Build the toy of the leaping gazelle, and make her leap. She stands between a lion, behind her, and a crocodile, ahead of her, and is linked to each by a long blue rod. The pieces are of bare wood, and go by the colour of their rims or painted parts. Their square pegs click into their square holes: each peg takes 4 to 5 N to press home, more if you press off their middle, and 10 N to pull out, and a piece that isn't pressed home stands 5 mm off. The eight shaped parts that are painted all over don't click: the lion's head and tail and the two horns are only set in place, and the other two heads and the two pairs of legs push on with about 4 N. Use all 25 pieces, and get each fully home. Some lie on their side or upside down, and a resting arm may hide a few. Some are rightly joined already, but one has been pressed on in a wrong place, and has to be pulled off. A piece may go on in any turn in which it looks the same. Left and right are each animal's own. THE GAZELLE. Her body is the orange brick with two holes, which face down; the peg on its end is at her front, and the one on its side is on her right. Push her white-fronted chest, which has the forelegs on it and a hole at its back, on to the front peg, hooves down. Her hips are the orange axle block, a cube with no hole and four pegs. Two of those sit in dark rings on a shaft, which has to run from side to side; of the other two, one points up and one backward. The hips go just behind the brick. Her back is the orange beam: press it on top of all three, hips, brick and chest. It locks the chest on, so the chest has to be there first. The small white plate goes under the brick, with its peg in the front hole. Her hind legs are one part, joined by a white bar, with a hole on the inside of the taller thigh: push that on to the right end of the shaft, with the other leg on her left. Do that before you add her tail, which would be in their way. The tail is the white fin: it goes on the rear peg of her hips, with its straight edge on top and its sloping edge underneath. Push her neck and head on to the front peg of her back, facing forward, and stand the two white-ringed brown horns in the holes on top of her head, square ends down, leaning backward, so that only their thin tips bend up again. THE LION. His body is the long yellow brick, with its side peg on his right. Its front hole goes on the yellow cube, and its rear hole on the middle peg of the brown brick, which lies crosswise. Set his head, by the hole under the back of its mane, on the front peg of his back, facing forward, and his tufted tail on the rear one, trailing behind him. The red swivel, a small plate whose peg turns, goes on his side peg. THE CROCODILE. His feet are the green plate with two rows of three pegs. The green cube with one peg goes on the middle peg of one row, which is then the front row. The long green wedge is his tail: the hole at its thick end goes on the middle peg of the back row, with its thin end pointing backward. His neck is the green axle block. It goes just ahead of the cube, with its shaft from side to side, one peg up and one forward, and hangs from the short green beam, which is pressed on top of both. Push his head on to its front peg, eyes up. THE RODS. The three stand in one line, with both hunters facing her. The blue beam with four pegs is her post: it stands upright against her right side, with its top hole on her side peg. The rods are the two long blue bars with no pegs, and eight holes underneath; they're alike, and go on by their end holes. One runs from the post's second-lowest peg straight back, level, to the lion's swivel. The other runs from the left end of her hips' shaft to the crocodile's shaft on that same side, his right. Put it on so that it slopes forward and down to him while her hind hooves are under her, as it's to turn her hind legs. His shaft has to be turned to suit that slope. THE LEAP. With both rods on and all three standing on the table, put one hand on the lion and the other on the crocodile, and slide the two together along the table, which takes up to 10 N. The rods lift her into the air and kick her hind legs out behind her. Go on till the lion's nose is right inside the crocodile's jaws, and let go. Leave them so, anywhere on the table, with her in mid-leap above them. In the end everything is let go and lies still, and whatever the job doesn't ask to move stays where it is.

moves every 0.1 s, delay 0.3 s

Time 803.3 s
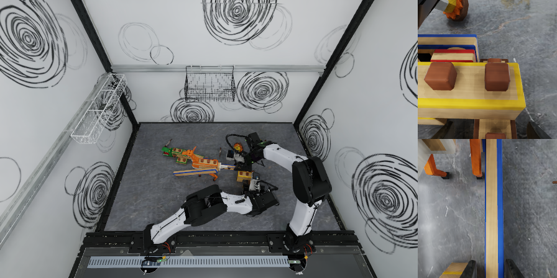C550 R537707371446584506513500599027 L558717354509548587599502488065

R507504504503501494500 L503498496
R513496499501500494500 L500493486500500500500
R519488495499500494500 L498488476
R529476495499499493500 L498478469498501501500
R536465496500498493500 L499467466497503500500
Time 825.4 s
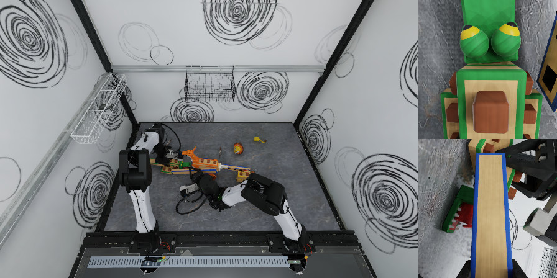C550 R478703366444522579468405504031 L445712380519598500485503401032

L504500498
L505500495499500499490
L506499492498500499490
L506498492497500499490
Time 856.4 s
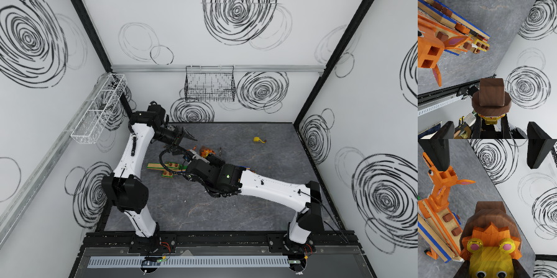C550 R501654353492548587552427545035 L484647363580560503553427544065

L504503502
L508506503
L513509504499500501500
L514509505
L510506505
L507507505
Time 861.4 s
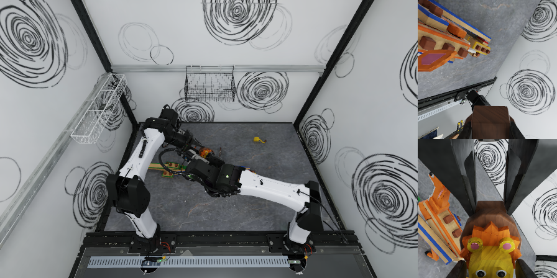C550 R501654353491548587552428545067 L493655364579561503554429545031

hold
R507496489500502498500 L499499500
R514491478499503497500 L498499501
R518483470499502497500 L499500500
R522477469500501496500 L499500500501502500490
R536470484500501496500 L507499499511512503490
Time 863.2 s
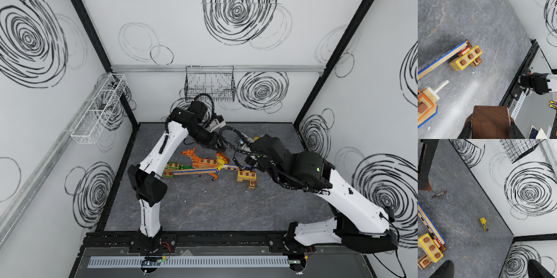C550 R549622346491549587554429545067 L520651360571569489544443431031

R514506495499500497500 L517561501517530515490
R502510500497499497500 L507558508522525522490
R499511501497499497500 L504555514527523526490
R500511500497500497500 L509548514530521526490
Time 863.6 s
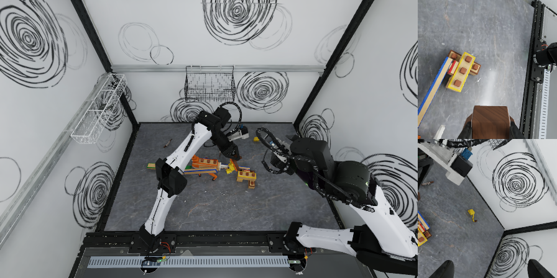C550 R563617341491545589555428542067 L534664358562575478518459411031

R499510500498500497500 L511543511530520526490
R502508499 L512536508523516521490
R502507499 L511530509516511516490
R502507499 L507525511509506510490
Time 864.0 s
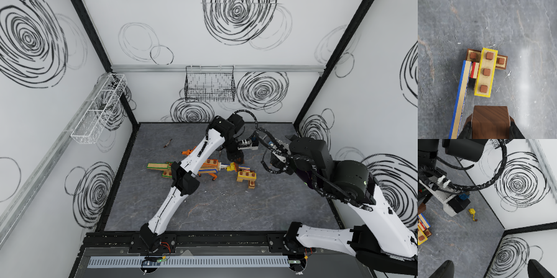C550 R562618342491546588554428543067 L541677361543590493498493400031

R502506499 L503522511503502507490
R503506499 L502519509501500506490
R503506499 L501517507499500505490
R502506499 L501515506499500504490
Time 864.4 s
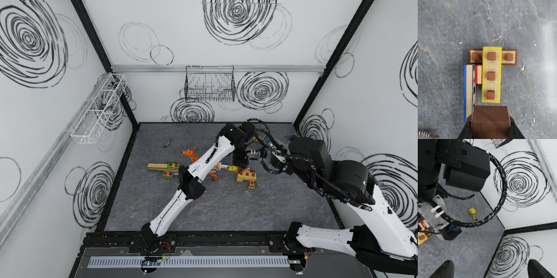C550 R562618342491547588554428544067 L544682360535594502488506401031

R502506499 L501514505498500504490
R502506499 L502514504498500504490
R503505499 L502514504498500504490
R503503499 L501513504498500504490
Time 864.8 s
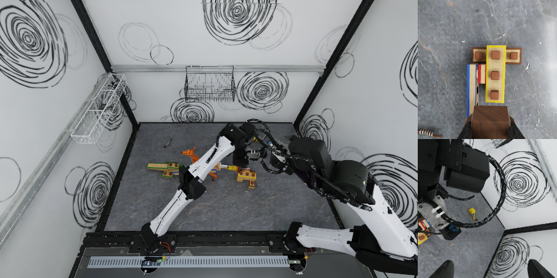C550 R562618342491547588553428544067 L544682361534594503487508401031

R503501499 L501509503499500503490
R502500499 L501508503499500503490
L500507503499500503490
L500505502
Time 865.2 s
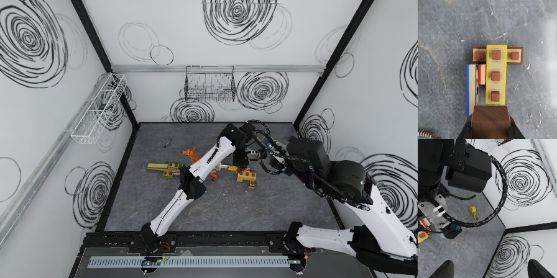C550 R562620342492548588553427544067 L544684361533594503487507401031

L500502501
hold
hold
hold
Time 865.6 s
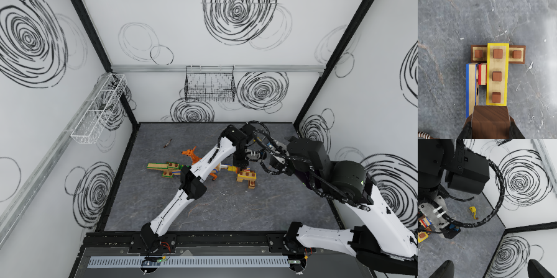C550 R562620342492547588553427544067 L544686362531595503487507401031

L492503496497500502490
L484506492494501504490
L485511492494501504490
L488513493495500503490
L497501498
L505491504505500493490
L506490503505500492490
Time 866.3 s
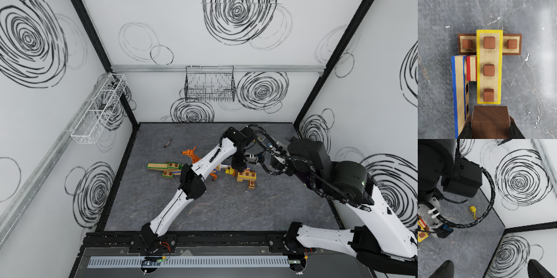C550 R562620342492548588553427544067 L540696359521598494486497401031

L505492501504500494490
L504492501503500495490
L505491501502500495490
L504491500502500496490
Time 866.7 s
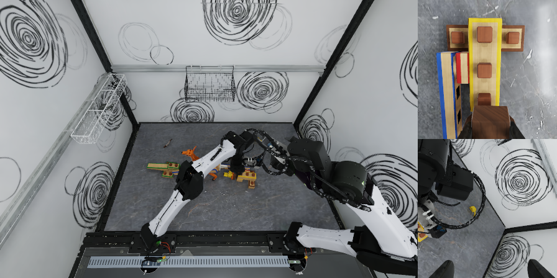C550 R562620342492548588553427544067 L540699360523597496486499401031

L504491498501500497490
L504493498
L504496499
L503496499
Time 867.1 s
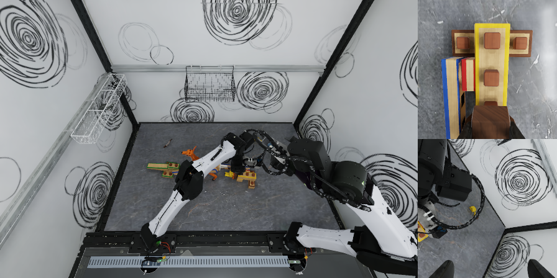C550 R562620342492548588553427544067 L542700361526597498486501401031

L503496499
L502497498
L502497498
L502498498
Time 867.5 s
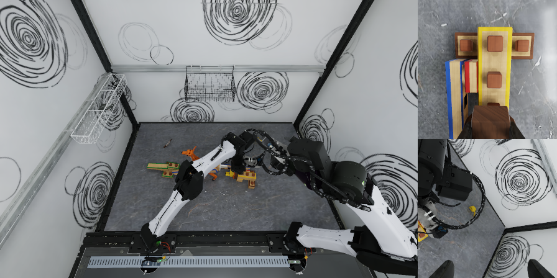C550 R562620342492547588553427544067 L543700362527596499486502401031

L502498498
L502498498
L502498498
L502498498
L502498498
L502498498
L502498498
L502498498
L502498498
L501498498
L501499498
L501499498
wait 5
L501500497
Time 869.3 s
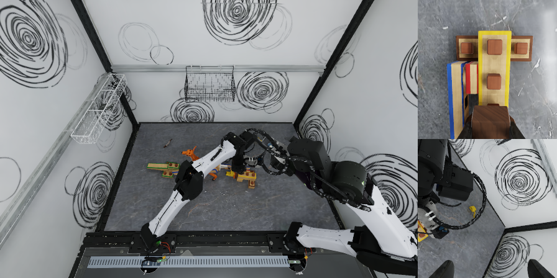C550 R562620342492547588553427544067 L543699361528596499487502401031

L501500496
L501500496
L500500497
L500500498
L500500498
L500500498
L500500498
L500500498
L500500498
L500500498
L500500498
L500500498
L500500498
L500500498
L500500498
L500500498
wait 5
L500498501
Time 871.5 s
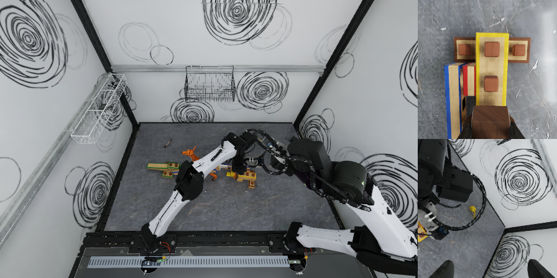C550 R562620342492547588553427544067 L544700361527596498487502401031

L500498501
L499499502
L499501503
L499502503
L499501504
L499501504
L499501504
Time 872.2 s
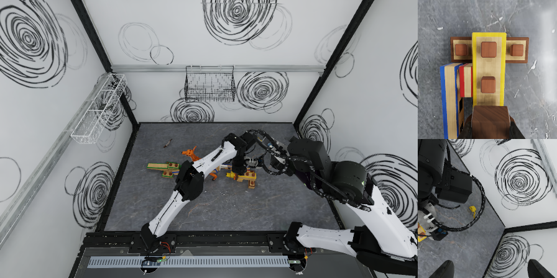C550 R562620342492547588553427544067 L544701360527596497487501401031

L499502504
L499504504
L499506504
L499508504
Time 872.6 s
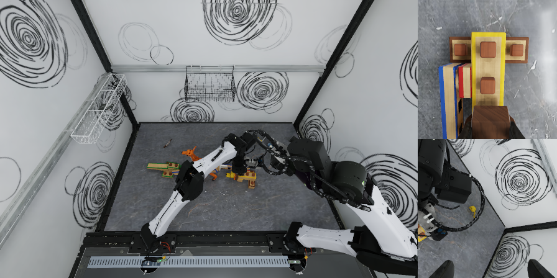C550 R562620342492547588553427544067 L544701360527596497487501401031

L499508504
L500509504
L500509504
L499509504
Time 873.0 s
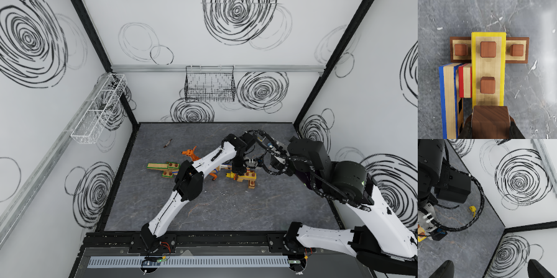C550 R562620342492547588553427544067 L543701360528596498487502401031

L500509504
L500509504
L500509504
L499509504
L500509504
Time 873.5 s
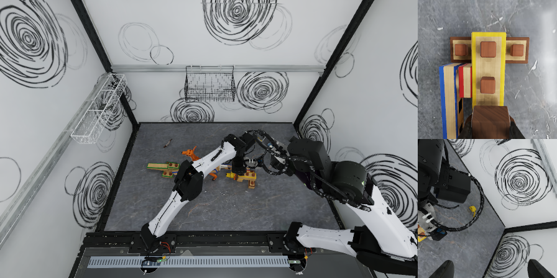C550 R562620342492547588553427544067 L543701360528596498487502401031

L500509504
L498509503500500502490
L496509501499500503490
L496508502
L496508504
L497508505
L498507506500500502490
L497507507
L497507507
L497507507501500501490
L497507508
L497509505
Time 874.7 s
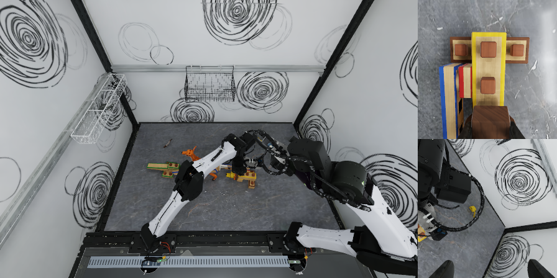C550 R562620342492547588553427544067 L544701360527596498487502401031

L496510503499500502490
L496511501
L498510502499500501490
L499510502500500500490
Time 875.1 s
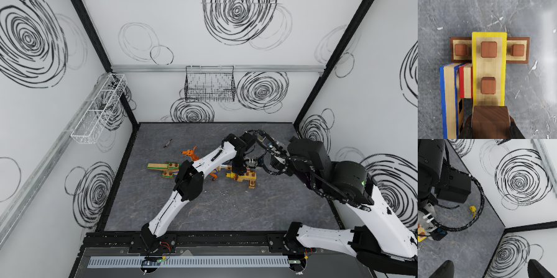C550 R562620342492547588553427544067 L544701360527596498487502401031

L499510503
L499510503
L499510503
L499510502
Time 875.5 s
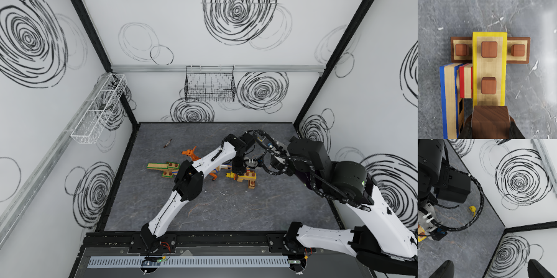C550 R562620342492547588553427544067 L543701360528596499487502401031

L499510502
L499510503
L499510503
L499510502
L499510502
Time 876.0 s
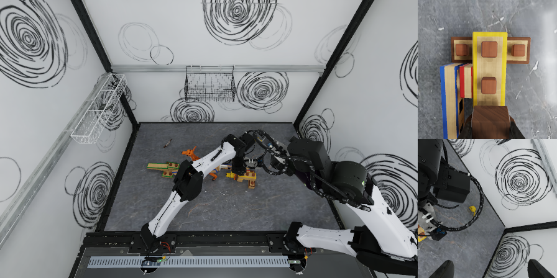C550 R562620342492547588553427544067 L543701360528596499487503401031

L499510503
L497509502499500502490
L496509500498500503490
L495509502499500503490
L495508503499500503490
L495508505
L495508506500499503490
L496508507
L496508508
L495508509501499503490
L495508510502499503490
L495509507501499503490
L495510504499500503490
L496511501
L496511500498500502490
